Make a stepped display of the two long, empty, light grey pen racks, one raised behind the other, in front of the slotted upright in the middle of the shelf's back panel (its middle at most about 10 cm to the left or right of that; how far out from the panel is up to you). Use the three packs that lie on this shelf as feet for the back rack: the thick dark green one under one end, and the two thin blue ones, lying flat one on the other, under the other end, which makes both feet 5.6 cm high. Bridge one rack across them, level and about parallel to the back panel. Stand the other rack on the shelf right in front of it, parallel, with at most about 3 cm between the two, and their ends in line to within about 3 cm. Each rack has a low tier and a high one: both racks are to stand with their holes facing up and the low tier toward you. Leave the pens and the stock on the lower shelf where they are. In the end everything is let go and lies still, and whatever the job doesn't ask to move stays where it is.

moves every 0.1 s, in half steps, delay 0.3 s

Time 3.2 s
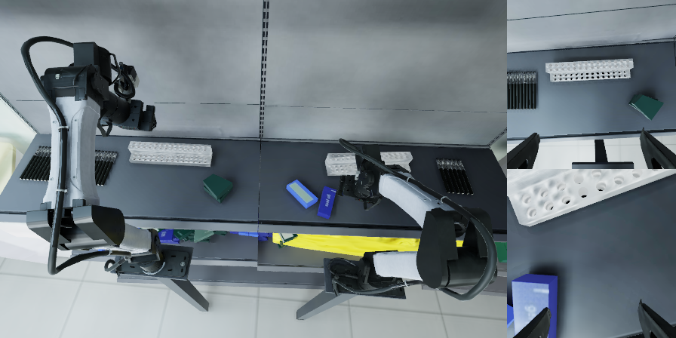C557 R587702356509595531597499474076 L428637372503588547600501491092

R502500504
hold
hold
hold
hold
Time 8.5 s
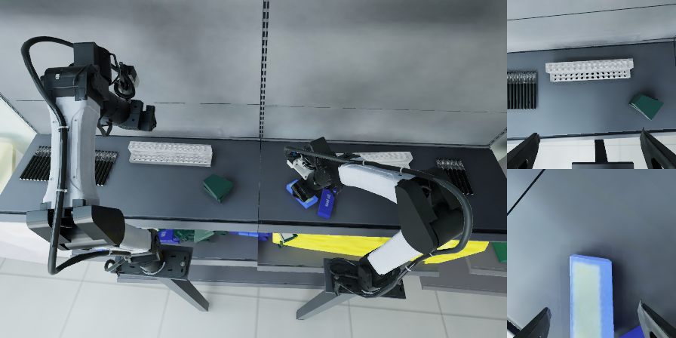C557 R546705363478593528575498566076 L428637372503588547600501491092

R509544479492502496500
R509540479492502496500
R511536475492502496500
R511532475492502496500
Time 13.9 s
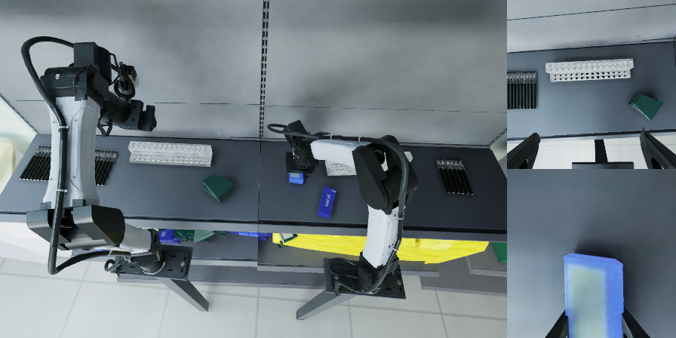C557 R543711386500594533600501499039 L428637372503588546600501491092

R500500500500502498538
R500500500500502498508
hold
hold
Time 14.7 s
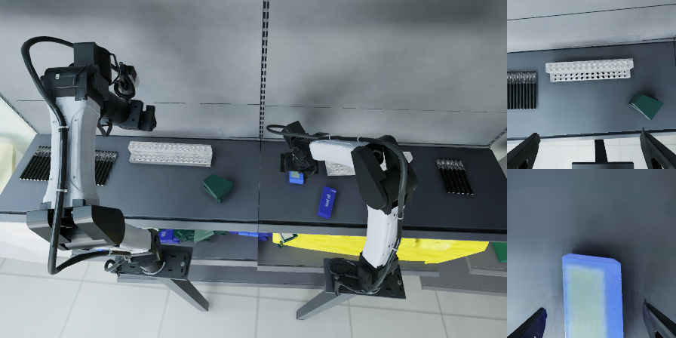C557 R544712386502594534600498497084 L428637372503588546600501491092

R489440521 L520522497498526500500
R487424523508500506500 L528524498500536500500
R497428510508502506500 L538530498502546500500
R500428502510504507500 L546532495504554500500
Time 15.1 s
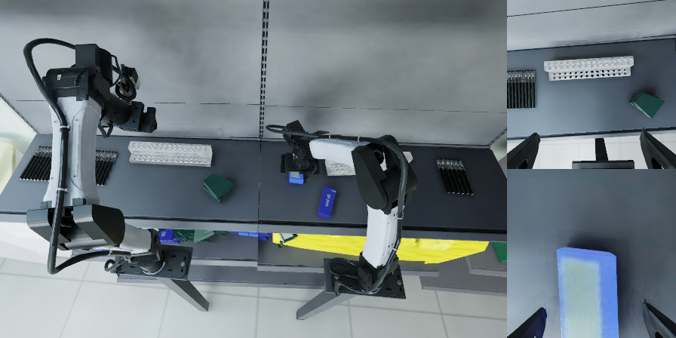C557 R544710385504595530600496497084 L428639371504589545599501489092

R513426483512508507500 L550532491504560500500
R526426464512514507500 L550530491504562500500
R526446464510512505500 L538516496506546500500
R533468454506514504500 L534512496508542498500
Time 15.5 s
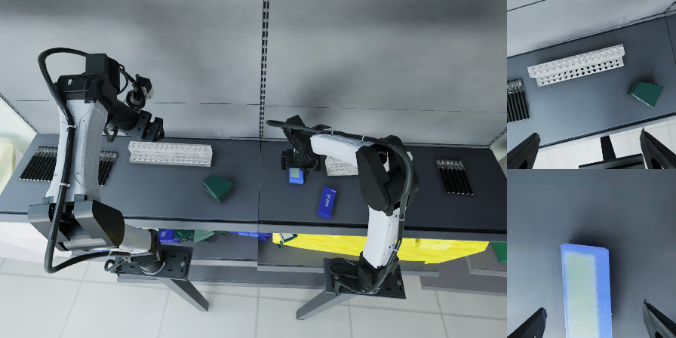C557 R545705384505596529600496496084 L432646371513591540595500469092

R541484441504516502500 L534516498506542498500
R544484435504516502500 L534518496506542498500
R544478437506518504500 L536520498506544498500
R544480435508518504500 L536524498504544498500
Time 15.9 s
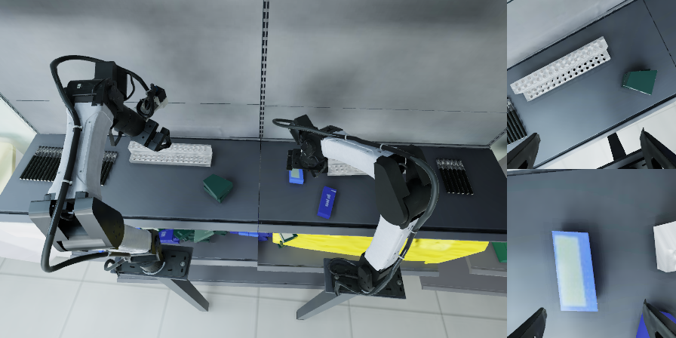C557 R549699378506595531599497490084 L437651370521591535586500449092

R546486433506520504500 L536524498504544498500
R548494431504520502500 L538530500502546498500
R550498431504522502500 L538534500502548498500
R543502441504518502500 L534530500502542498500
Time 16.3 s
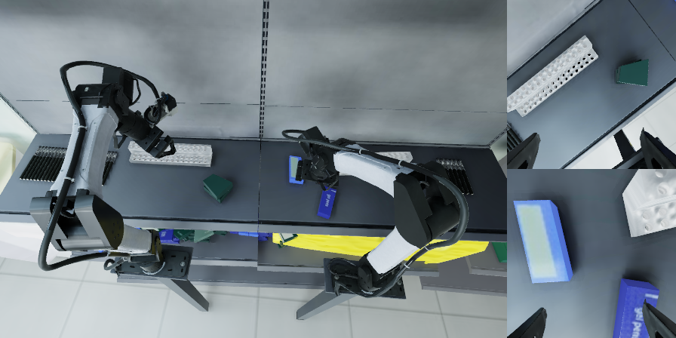C557 R557698366508595531598497482084 L441655369527591530574500433092

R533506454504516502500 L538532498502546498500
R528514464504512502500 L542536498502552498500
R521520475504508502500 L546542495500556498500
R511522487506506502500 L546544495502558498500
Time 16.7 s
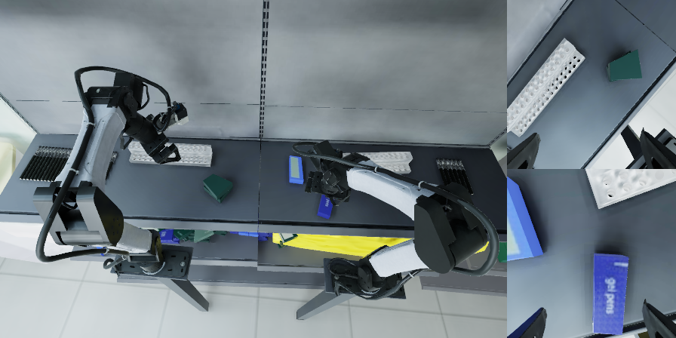C557 R564698356511595531596498472084 L446660368532592523559500419092

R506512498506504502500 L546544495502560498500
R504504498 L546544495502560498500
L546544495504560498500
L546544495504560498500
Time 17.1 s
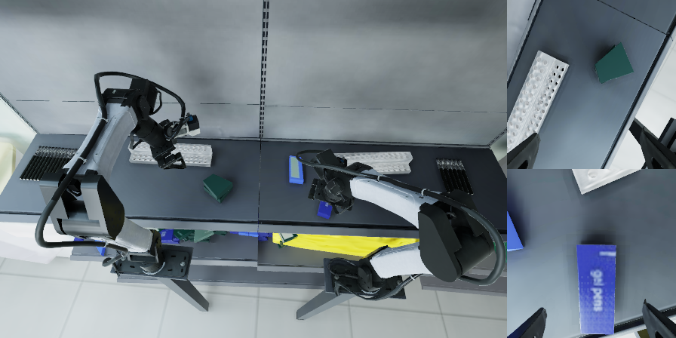C557 R566702352512594530595498468084 L451667367535593512536499407092

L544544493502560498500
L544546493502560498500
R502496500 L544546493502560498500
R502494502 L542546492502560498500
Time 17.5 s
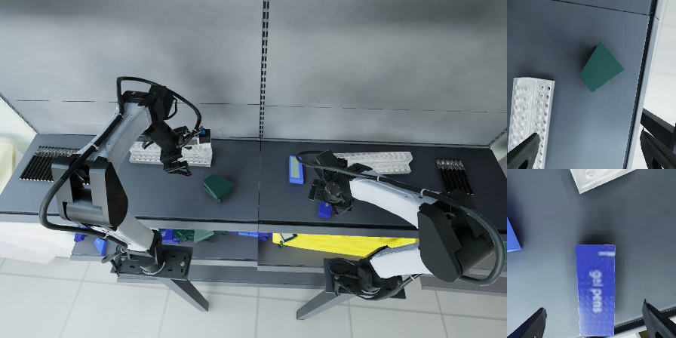C557 R566703352513594531595498468084 L458674366536593501507499400092

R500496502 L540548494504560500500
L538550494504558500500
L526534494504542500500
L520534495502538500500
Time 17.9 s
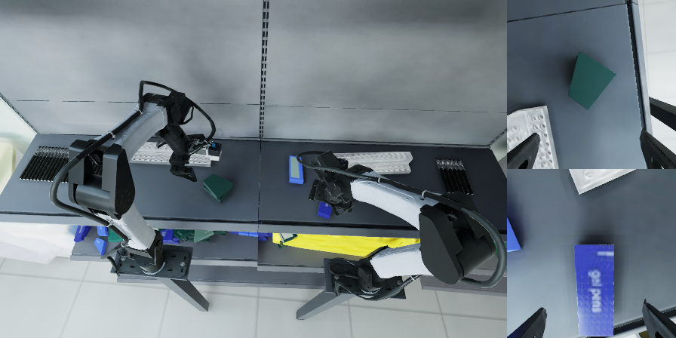C557 R567702352512594532595499468084 L464682365534594490478498403092

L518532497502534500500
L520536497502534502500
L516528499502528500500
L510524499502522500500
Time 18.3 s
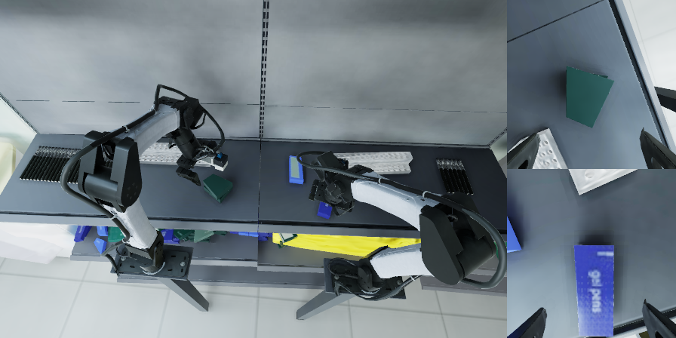C557 R567703352512594532595499468084 L469687365531594484457499410092

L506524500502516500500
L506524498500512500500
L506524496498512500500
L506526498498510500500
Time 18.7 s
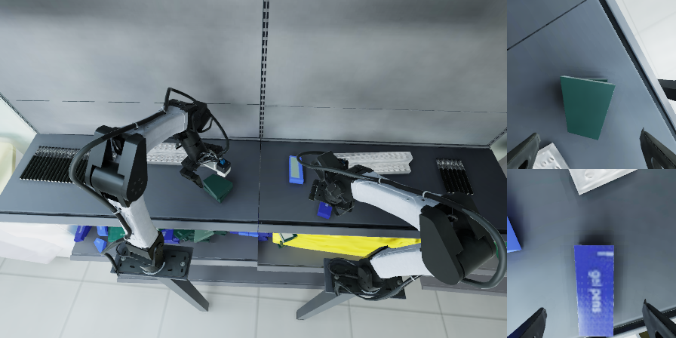C557 R567703352512594532595499468084 L471691365528594481446499416092

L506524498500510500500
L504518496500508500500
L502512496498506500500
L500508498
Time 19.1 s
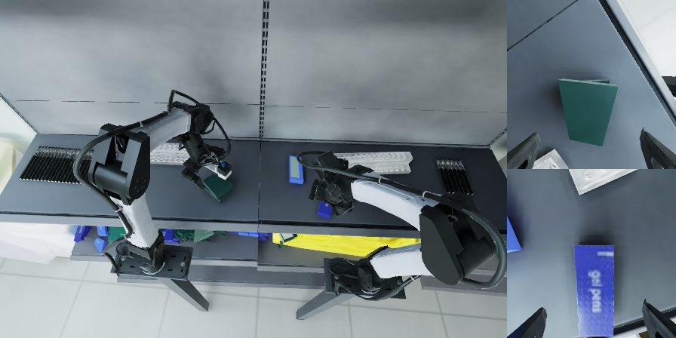C557 R567703352512594532595499468084 L472694365527594480442500419092

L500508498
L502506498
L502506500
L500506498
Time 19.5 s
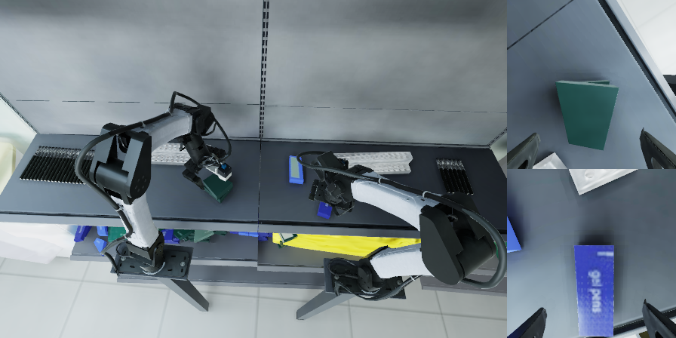C557 R567703352512594532595499468084 L472695364526594480441499420092

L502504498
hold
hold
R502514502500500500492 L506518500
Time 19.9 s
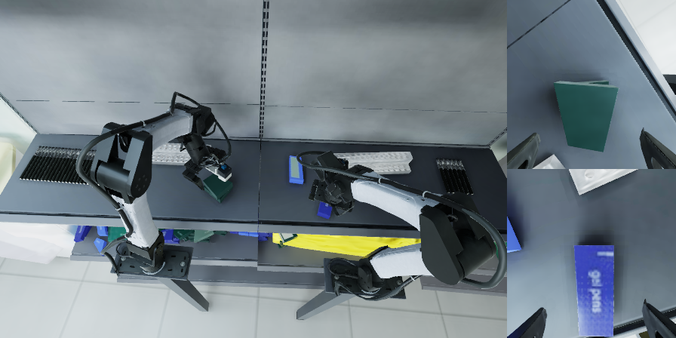C557 R567703352512594532595499468084 L472695364526594479440499420092

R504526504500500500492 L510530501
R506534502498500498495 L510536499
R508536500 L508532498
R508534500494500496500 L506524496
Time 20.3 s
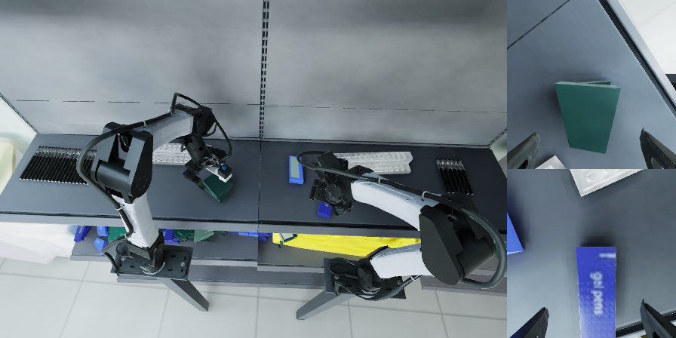C557 R566703353511593534595500468078 L472697365526594480439500421092

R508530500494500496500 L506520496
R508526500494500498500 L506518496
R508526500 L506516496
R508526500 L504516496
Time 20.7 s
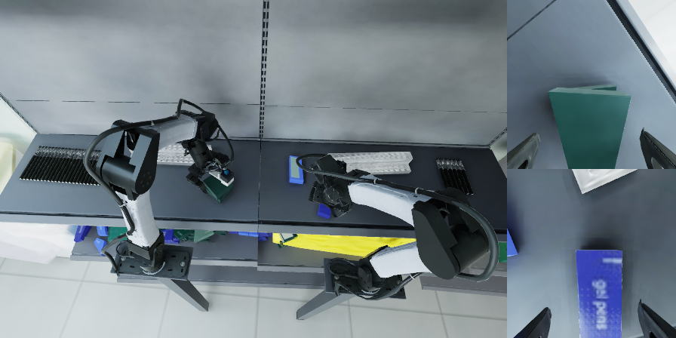C557 R566707353511593535595501468076 L474702365526594479438500422092

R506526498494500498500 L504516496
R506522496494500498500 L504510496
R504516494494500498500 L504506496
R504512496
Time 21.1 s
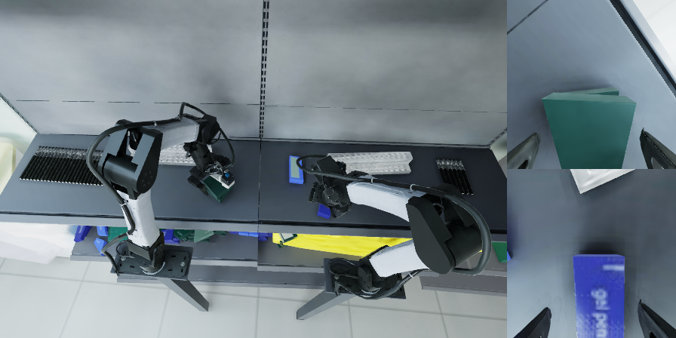C557 R567710354511593535595501468076 L474705364526594479437500422092

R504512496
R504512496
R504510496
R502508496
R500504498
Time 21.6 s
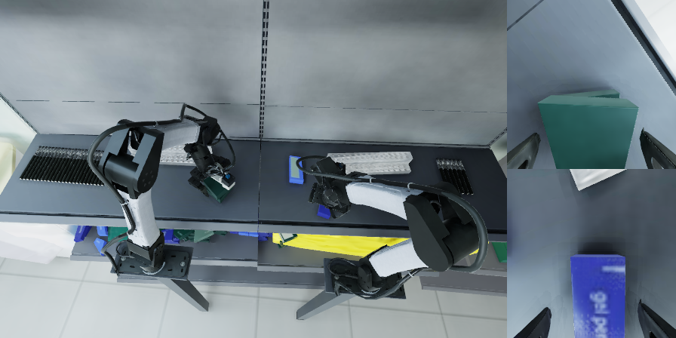C557 R567711354512593534595500468076 L474706364526594479438500422092

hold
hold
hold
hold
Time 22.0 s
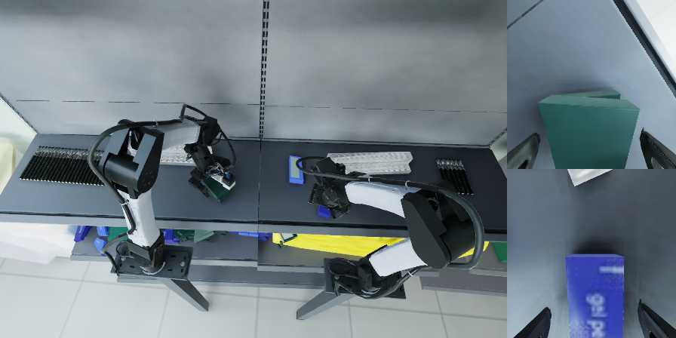C557 R568712354513594533595499467076 L474706364526594479439499421092

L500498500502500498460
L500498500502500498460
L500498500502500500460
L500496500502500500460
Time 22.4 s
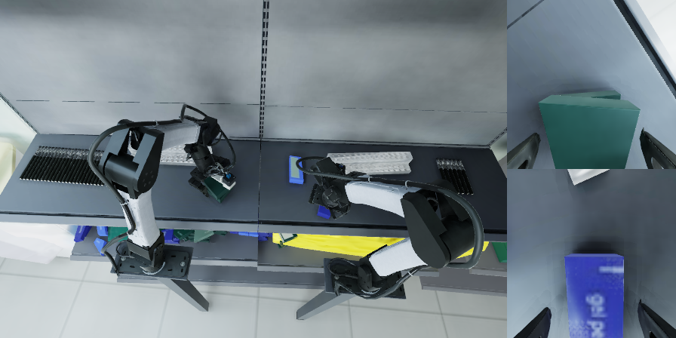C557 R568712354512594532595499467076 L474706364526594479439499420081

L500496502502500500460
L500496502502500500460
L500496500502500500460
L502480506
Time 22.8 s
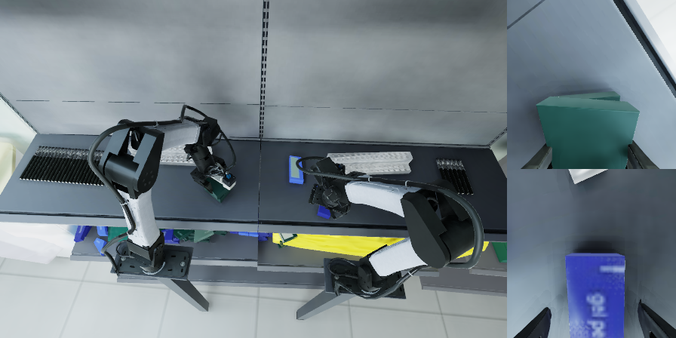C557 R567712354512594532595499468076 L475707364526594479439499420054

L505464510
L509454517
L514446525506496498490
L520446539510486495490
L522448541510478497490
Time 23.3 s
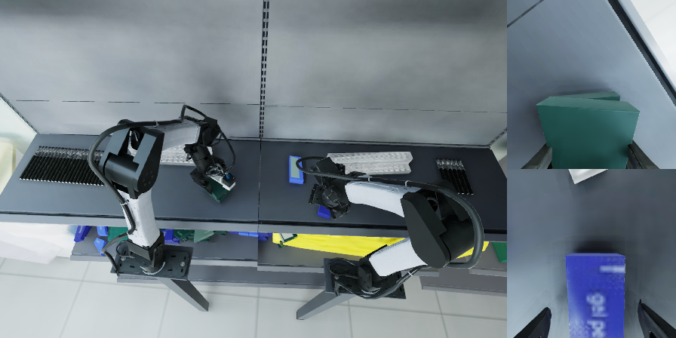C557 R567712354512594532595499468076 L474706363525594477439497420054

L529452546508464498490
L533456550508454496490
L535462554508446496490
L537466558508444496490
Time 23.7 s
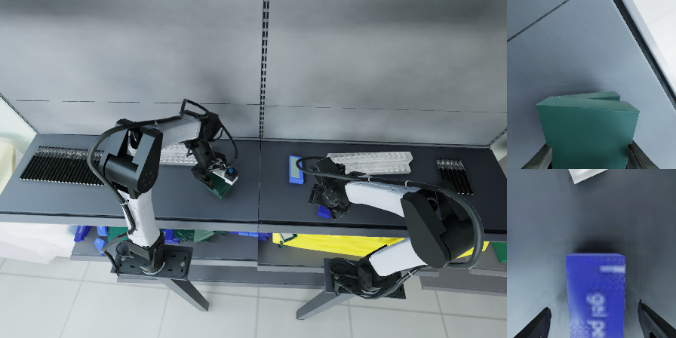C557 R567712354512594532595499468076 L476702365526594479445497417054

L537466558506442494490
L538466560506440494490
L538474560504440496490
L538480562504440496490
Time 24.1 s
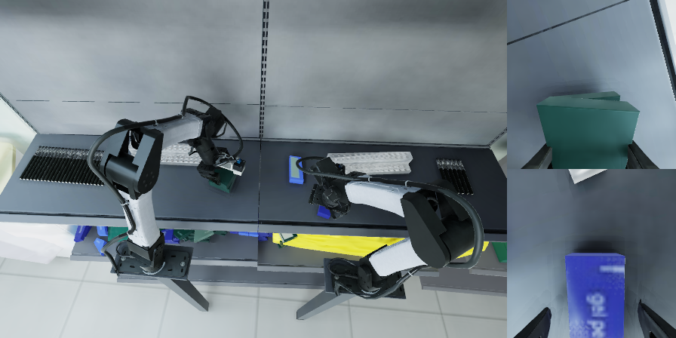C557 R567712354512594532595499468076 L480701370529595487467497406054

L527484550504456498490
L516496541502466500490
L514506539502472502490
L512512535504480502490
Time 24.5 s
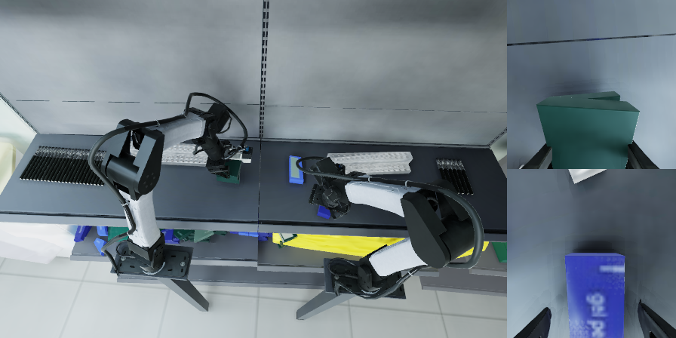C557 R567712354512594532595499468076 L485699377534594497494499400054

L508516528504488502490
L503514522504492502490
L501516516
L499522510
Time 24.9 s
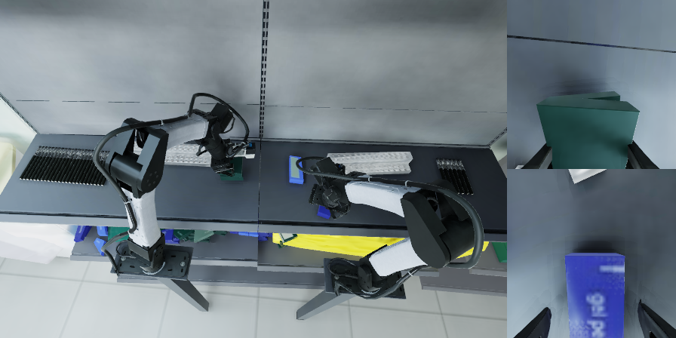C557 R567712354512594532595499468076 L487702380534594501506499400054

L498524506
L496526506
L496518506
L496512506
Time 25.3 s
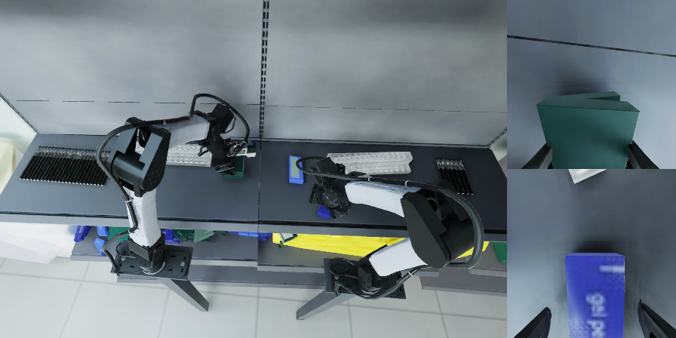C557 R567712354512594532595499468076 L488703382535594503509500400054

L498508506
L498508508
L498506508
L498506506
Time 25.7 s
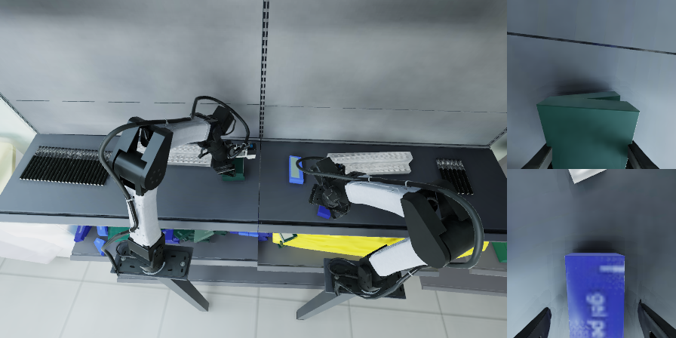C557 R567712354512594532595499468076 L488705381534594503509500400054

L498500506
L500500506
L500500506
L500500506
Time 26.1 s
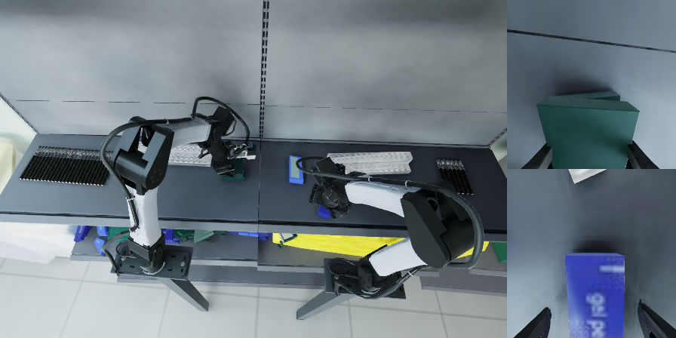C557 R567712354512594532595499468076 L487706382534594502509499400054

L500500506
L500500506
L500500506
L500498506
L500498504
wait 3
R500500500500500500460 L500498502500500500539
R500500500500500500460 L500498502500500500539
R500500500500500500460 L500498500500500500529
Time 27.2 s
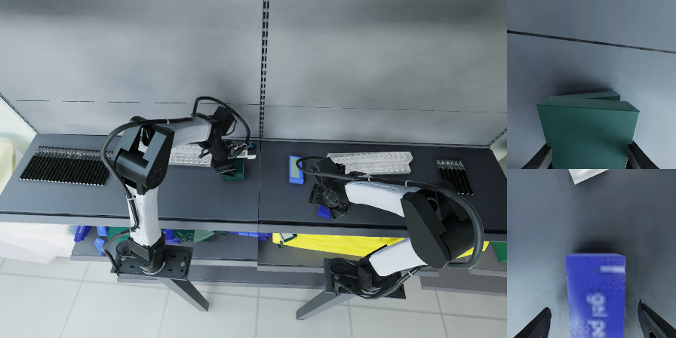C557 R567712354512594532595499468076 L488706382533594503509500400054

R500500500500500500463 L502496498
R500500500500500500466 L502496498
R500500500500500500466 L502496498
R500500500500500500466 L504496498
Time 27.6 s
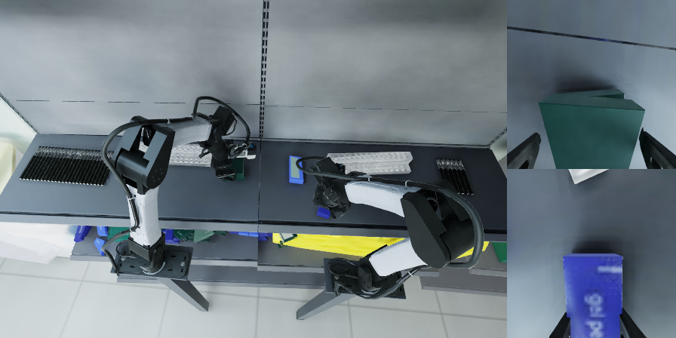C557 R567712354512594532595499468035 L487707383532595504509501400091

R498484506 L506480502
R497468510 L508464508
R491450519502498502490 L508442508
R487436523506496502490 L506430502
R480434531506494504490 L500440500
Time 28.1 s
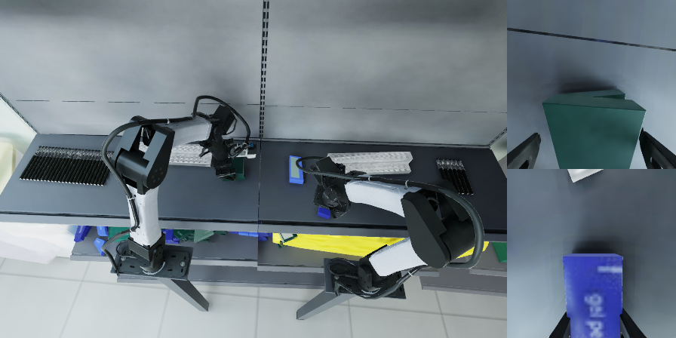C557 R568711353513594531595498468035 L487705383532595504509501400091

R472434540508490504490 L496448504504502494500
R461446550506486504490 L476454505504502494500
R455460555504482502490 L460454508506504494500
R451480555500478500490 L435458518508506494500
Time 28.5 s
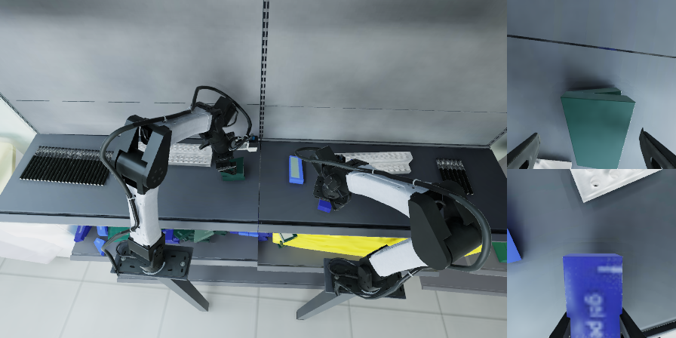C557 R566703357513594530595497469035 L488699384531595502509499400091

R451492553500478500490 L423462523508510494500
R455496545500478500490 L429468520508512494500
R453498545500478500490 L431472520508514494500
R447498551500476500490 L429476518508516496500
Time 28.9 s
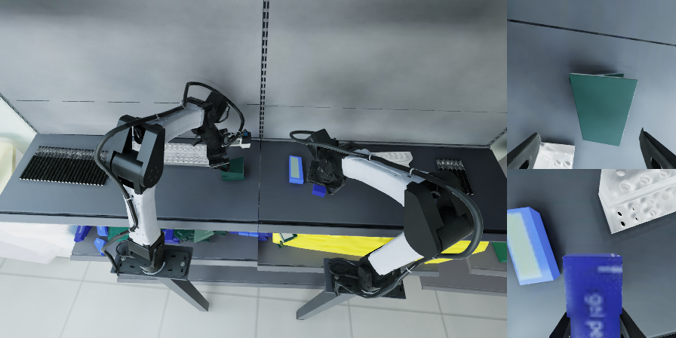C557 R560696367510594533597499475035 L481696386531595501510497401091

R447498549500476500490 L431478518508514496500
R445504549500476500490 L427484520506514496500
R445506549500476500490 L425488520504516496500
R449508545500478500490 L431494522504514496500
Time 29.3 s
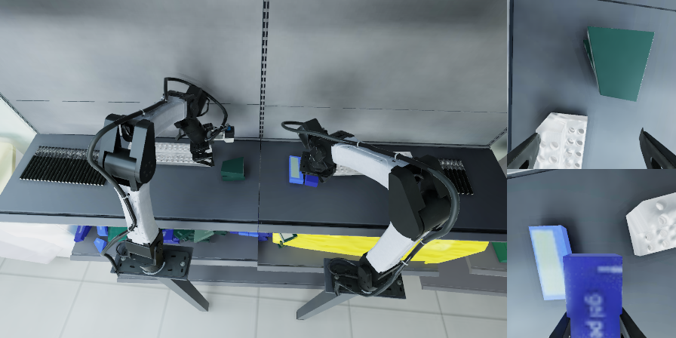C557 R554696376508594534599498483035 L468694390532595501509498400091

R462508528500482500490 L429504520502516496500
R473508514500486502490 L427506518500516496500
R478506507500490502490 L431504518500514496500
R480508505500492502490 L429504520502514496500
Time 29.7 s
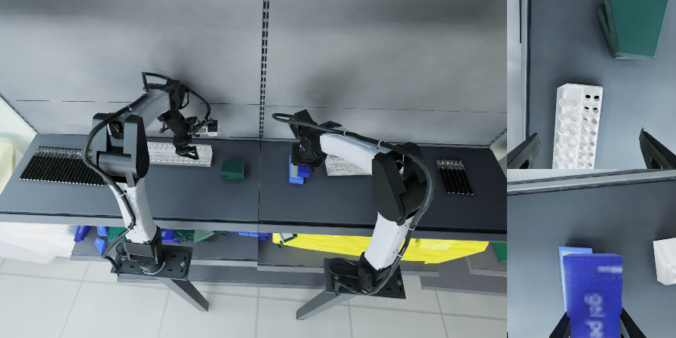C557 R547697384505594534600498492035 L455692394532595502506501400091

R482510505500494502490 L429502520502514496500
R484510503502494502490 L431504518502514496500
R484508503502494502490 L439506516500514496500
R486506501 L451508511500512496500
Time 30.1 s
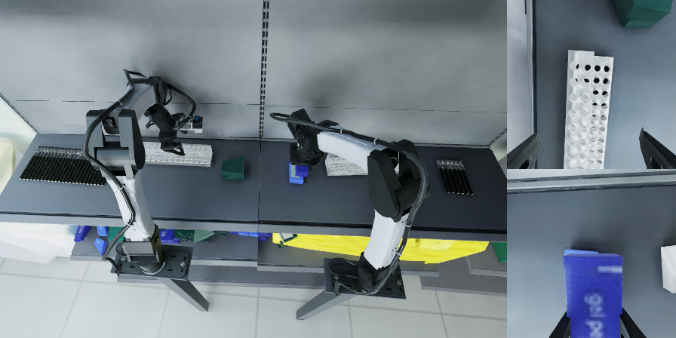C557 R546698386504594533600497495035 L443692398532595501503500400091

R488506497 L457510517502510496500
R488506497 L450516527506506496500
R500500500500500500490 L500500500500500500500
L500500500
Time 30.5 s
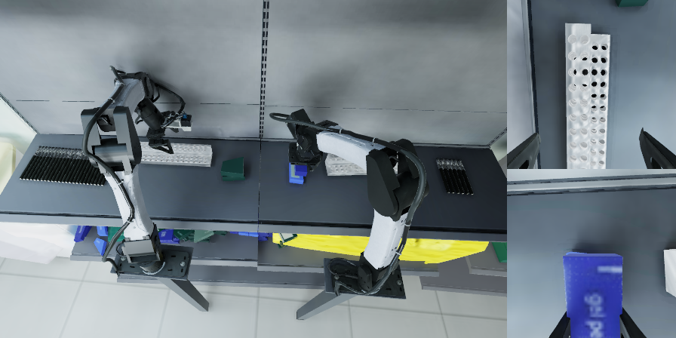C557 R546699386504594534600498496035 L436690398533594496497497400091

L502504504
L504504502
R490514499500498500490 L492506502502494496500
R482530497500496502490 L480508503503490490500
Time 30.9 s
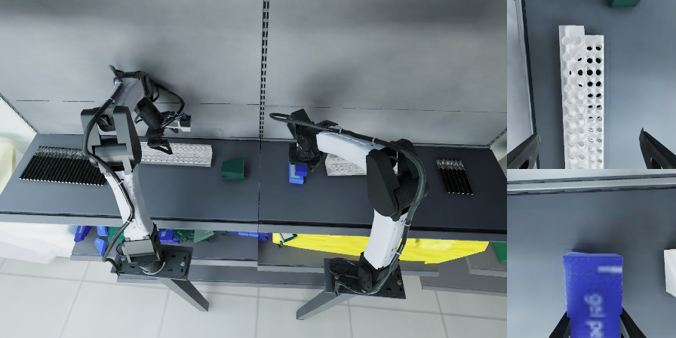C557 R546699386504594534600498496035 L436690397533594495495496400091

R484536497 L466512504505484482500
R491540488 L452516503507478476500
R501538482494498498490 L451518493503478476500
R503534480494498496490 L475522483499486478500
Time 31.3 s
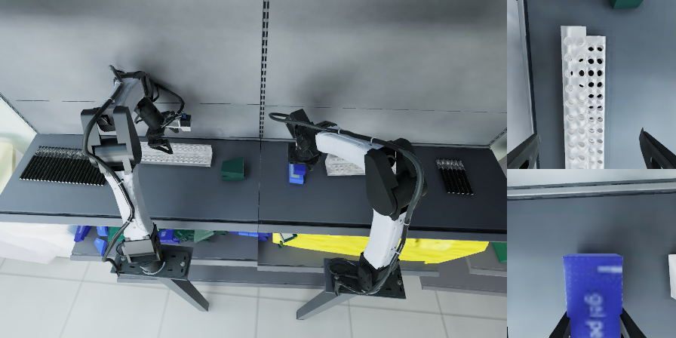C557 R544700388502593536600499496035 L435690398535594497497498400091

R503528478494498496490 L491522485499492480500
R503524480494498498490 L493522486499494480500
R503522480494498498490 L493522484499494482500
R503520482494498498490 L495522486497496484500
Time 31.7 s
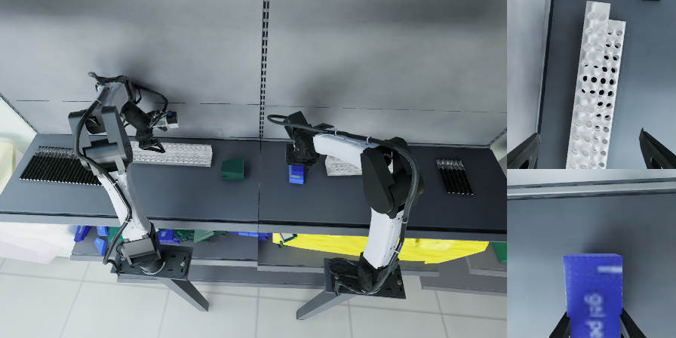C557 R543702389502593537600499497035 L427691400542591506510502400091

R503520482494498498490 L501526484495500488500
R501516486 L505530484495500490500
R499510490 L505534484495500490500
R500506496 L505530482493500490500
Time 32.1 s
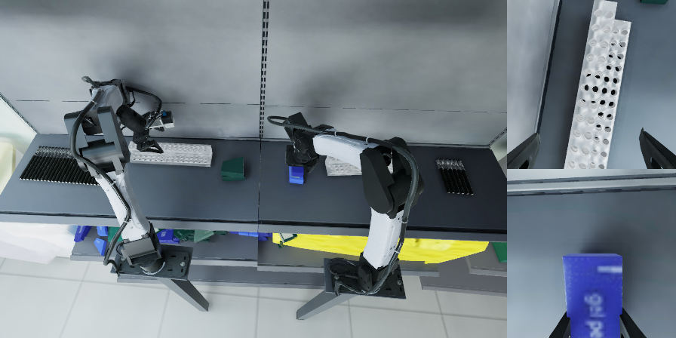C557 R544703388502593536600499497035 L424692400546588509514503401091

L503524482494500492500
L503520484496500492500
L503520482496502492500
L503520482494502492500
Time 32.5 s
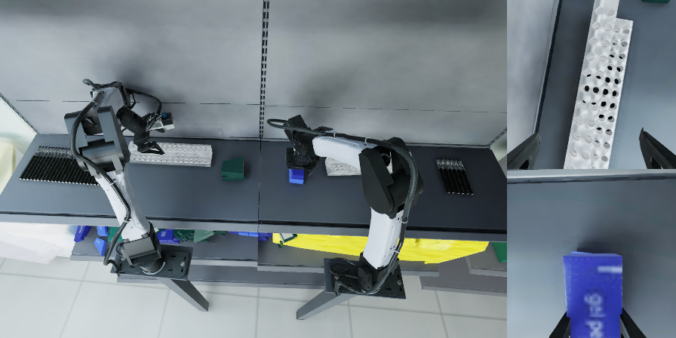C557 R544705386502594534600499498035 L425694400547588509514503401091

L503518482494502492500
L503516486496500494500
L504508492
L504502496
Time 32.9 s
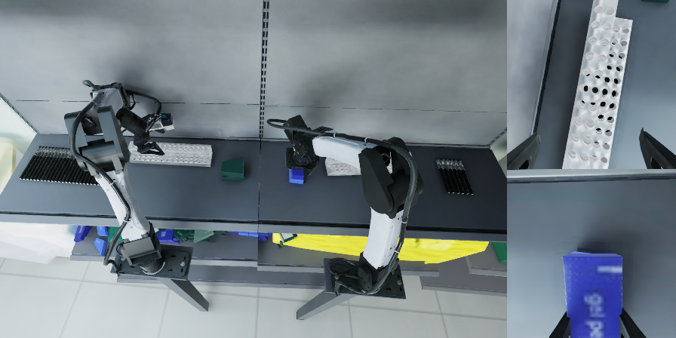C557 R544705386502594534600499498035 L424695400548587509514502401091

hold
hold
hold
R500500500500500500540
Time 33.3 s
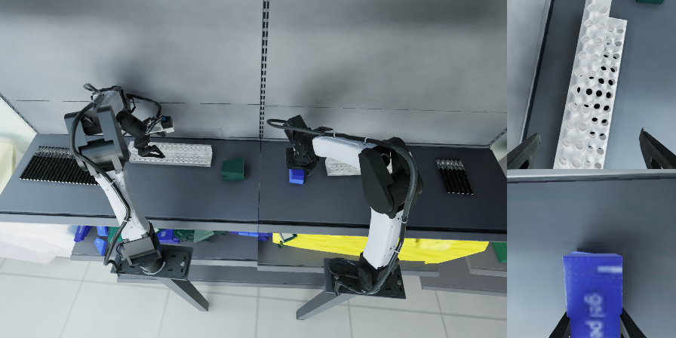C557 R544705386502594534600499498035 L425697398550586507514500401091

R500500500500500500540
R500500500500500500540
R500500500500500500519
R500500500500500500512
hold
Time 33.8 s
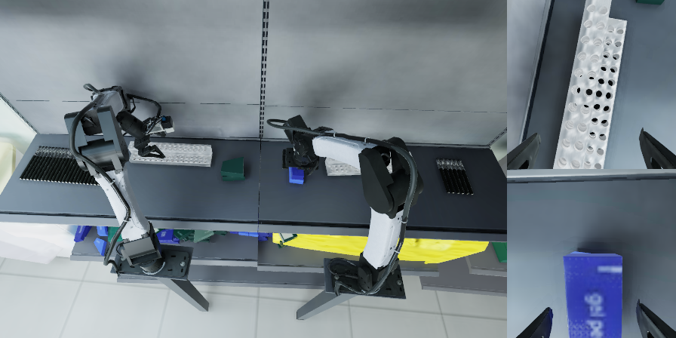C557 R544705386502594534600499498076 L425697398550586507514500401091

hold
hold
hold
R498484504 L508520500
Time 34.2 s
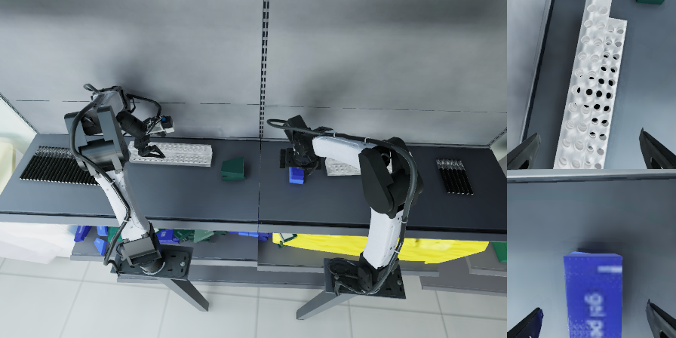C557 R544705386502594534600499498091 L425697398550586507514500401091

R495468510 L518540499
R495444512 L530558496
R489420523506498504500 L536564498
R497420524508494504500 L532546498494500498500
R507424522510488505500 L522528495492498498500
R525426521510476505500 L512514495494498498500
